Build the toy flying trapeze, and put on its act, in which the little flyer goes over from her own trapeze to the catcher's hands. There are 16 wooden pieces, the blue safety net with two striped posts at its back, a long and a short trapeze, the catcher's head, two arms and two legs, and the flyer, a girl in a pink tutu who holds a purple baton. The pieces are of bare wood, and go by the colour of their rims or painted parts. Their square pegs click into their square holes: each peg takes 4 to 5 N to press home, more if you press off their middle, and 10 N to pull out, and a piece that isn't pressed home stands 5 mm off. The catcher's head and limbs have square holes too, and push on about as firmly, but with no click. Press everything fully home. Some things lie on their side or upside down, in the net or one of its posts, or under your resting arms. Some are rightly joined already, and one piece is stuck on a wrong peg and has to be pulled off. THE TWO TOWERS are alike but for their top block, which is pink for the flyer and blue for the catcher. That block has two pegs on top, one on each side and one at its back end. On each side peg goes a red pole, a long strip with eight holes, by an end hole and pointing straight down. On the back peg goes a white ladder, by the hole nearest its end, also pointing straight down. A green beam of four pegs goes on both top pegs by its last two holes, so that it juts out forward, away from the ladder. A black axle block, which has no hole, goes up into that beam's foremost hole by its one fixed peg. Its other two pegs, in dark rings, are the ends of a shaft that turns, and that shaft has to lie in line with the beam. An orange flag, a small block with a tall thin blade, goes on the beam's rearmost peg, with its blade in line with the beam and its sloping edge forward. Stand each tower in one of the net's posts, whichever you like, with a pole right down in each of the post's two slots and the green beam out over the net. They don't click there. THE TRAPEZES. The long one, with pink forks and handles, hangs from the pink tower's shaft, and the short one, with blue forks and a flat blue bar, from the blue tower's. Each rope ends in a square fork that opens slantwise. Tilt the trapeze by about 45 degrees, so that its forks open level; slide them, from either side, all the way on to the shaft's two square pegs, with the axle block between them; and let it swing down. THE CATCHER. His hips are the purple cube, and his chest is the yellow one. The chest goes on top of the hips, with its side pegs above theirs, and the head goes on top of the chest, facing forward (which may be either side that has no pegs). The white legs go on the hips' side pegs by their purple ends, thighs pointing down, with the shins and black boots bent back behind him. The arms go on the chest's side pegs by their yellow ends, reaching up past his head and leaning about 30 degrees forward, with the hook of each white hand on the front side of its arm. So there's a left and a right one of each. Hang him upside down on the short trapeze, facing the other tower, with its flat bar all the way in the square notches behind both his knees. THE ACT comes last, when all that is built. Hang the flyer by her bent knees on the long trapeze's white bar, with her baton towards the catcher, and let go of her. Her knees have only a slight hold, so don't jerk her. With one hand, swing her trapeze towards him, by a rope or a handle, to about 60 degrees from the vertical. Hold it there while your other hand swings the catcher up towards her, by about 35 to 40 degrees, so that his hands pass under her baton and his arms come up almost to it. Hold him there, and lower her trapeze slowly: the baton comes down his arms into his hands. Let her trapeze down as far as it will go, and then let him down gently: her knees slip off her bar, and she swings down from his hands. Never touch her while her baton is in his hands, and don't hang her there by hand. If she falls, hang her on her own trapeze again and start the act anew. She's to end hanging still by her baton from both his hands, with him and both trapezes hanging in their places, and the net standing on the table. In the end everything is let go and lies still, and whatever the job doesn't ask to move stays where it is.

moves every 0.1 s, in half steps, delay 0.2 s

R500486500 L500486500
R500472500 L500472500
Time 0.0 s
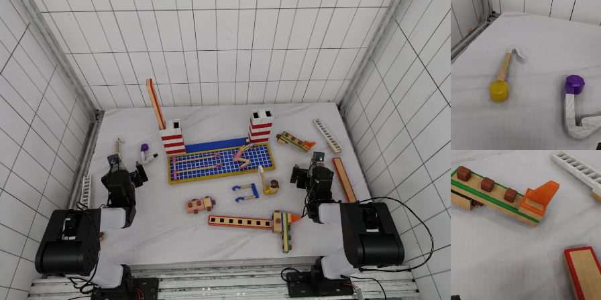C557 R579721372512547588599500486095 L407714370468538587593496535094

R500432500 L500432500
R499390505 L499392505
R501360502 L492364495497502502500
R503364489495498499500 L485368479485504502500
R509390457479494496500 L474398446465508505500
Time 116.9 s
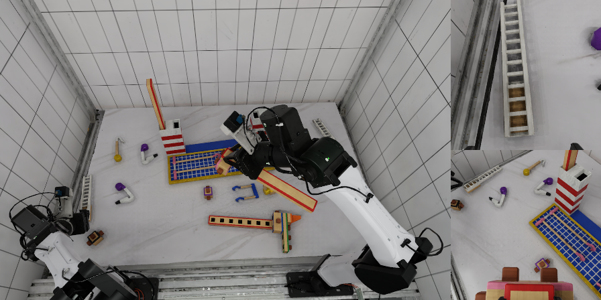C557 R503643336432563537553508585031 L377714325484576563598505519060

R503476489500502507490 L495534496495492491500
R501474490502500508490 L497530495495492491500
R501472490502500508490 L500530496495494491500
R499472491504500510490 L502530496495496491500
R498472492504498510490 L506532499493498493500
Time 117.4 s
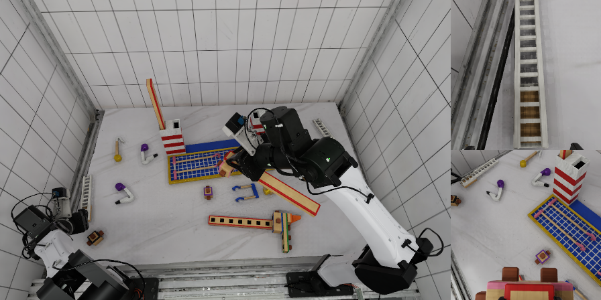C557 R504644335433565537554509584031 L374718326481576562597504524060

R498472492504498510490 L509528495493498493500
R496472493504498510490 L509524492494500494500
R496474493504498510490 L510520489493498493500
R496474493504498510490 L512518488493500493500
R496474493504498510490 L512518488493500493500
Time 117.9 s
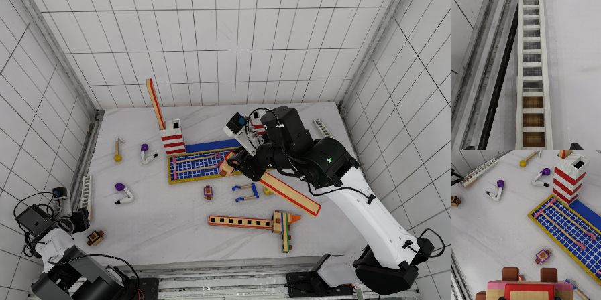C557 R504644335433565537555509583031 L374719327481576562597504525060

R496474493504498510490 L512518488493500493500
R496474493504498510490 L513518487493500493500
R494476494502498508490 L513520487493500493500
R495478496504498507490 L513520487492500491500
R493484497503498505490 L513520487492500491500
R493492497 L513520487492500491500
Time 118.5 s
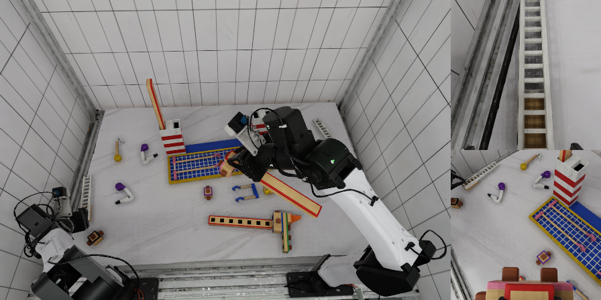C557 R504642334432563538555510583031 L373719327480576562597504525060

R493492500 L513518487493500493500
R493494500 L513518487493500493500
R493494500 L513518487493500493500
R493494500 L513518487493500493500
R493494500 L513518487493500493500
R493494500 L512516488493500493500
R493494500 L508510490494500494500
R495494499 L504506495
R496496500 L501502497
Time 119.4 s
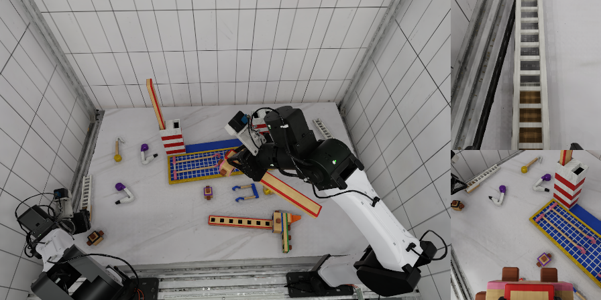C557 R504641334431562538554510583031 L375721326483578560597502526060

hold
hold
hold
hold
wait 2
L498496501
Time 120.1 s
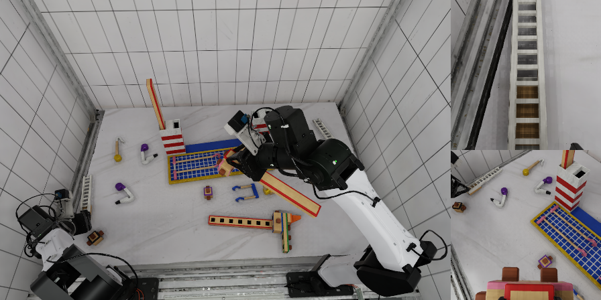C557 R503640334430561538554510584031 L375722326484579559597501526060

L498496501
L496504509
L494512518
L492522529
L489524535505500504500
L487518532506498506500
L487516524508498505500
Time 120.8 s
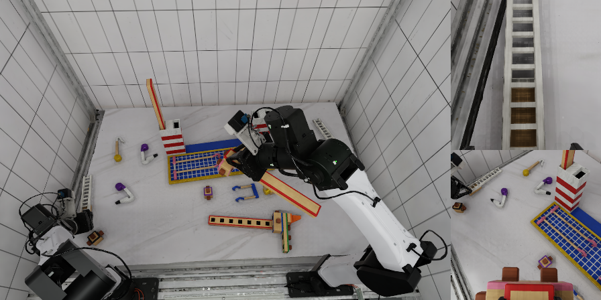C557 R503640334430561538554510584031 L376726328486580558597500524060

L487512522506498506500
L490508518505498504500
L493506516505498504500
L493508516505498504500
L493510516
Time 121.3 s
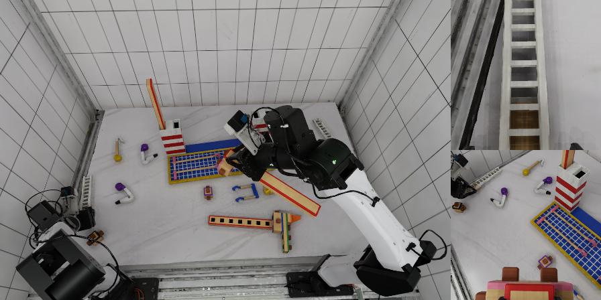C557 R503641334430561537554510584031 L374729332485579559597501524060

L495514515
L495512515
L496508512
L496504509
L499500505
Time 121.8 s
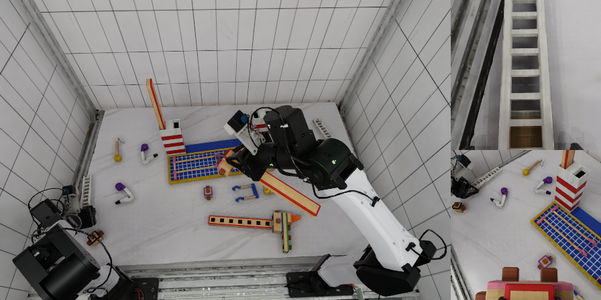C557 R503641334430561537554510584031 L374732334484579559597501524060

hold
hold
hold
L501500502503498501460
L499500503502498499460
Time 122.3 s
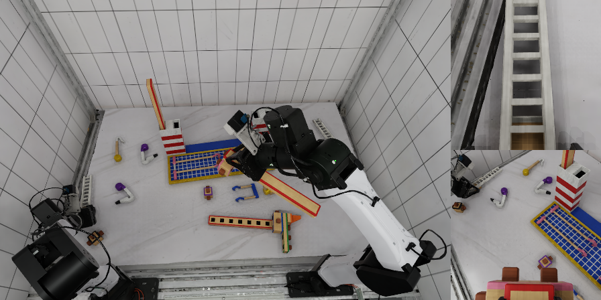C557 R503641334430561537554510584031 L373732334484579560597501525050

L498498501503500501460
L497498502503500501470
L497498502503500501470
L499498503503500501470
L499484503
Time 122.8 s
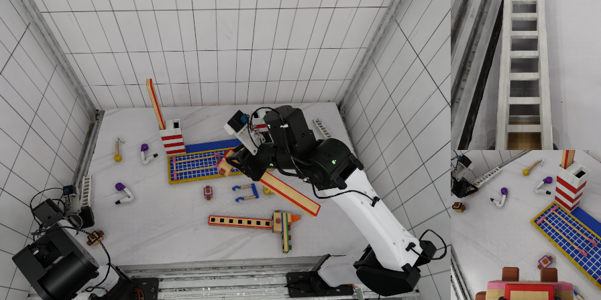C557 R503641334430561537554510584031 L374732334484579560597501525031

L499468503
L501428502501502502490
L501388506
L520364518505516509490
L549370522505528511490
L575406520501540509490
L584430519499546510490
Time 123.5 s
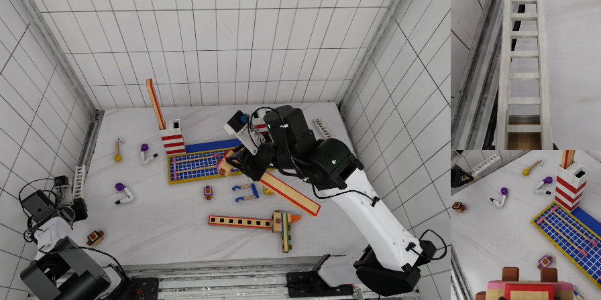C557 R503641334430561537554510584031 L376711338483574565598507518031

L585442521501550513490
L583442524505552516490
L581438525511552519490
L578438528515552521490
L579438526518552522490
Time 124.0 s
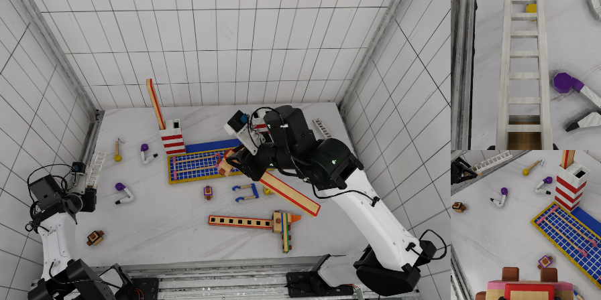C557 R503641334430561537554510584031 L392702343497573568598515488031

L579438526518552522490
L580438524520550521490
L581438521521550522490
L580438517522550521490
L581438514524550520490
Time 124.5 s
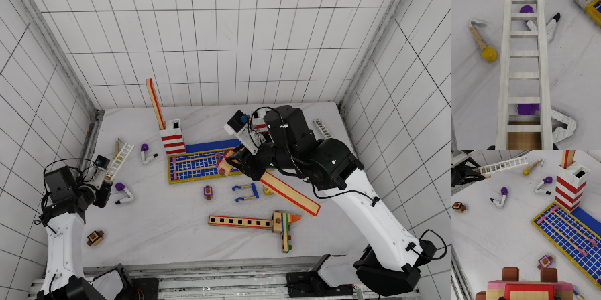C557 R503641334430561537554510584031 L408695347511569572588528461031

L582438511527550521490
L585438509527550521490
L584436507529550520490
L582434504530550519490
L582432499533550520490
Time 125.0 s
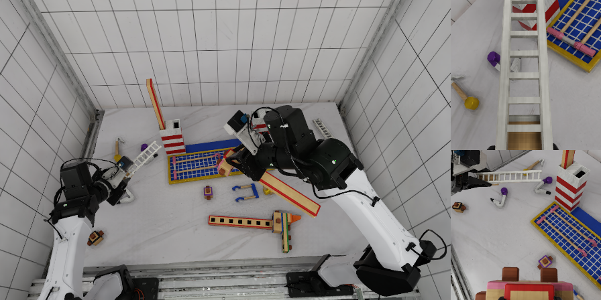C557 R503641334430561537554510584031 L424690348526564573568541440031

L583430498535550519490
L585428493536550518490
L584426491538548517490
L583426487539548514490
L583426482541548513490
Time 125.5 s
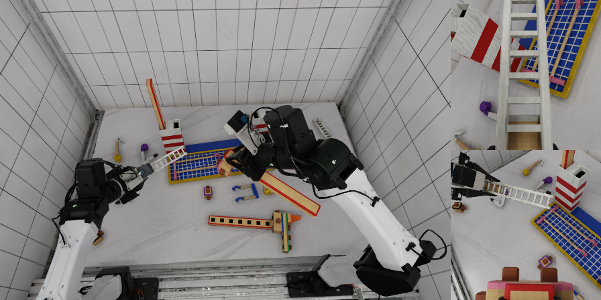C557 R503641334430561537554510584031 L438684347540558571545554430031

L581424479542548512490
L580424474542548512490
L580422470543546509490
L578422466543546509490
L577422460544546506490
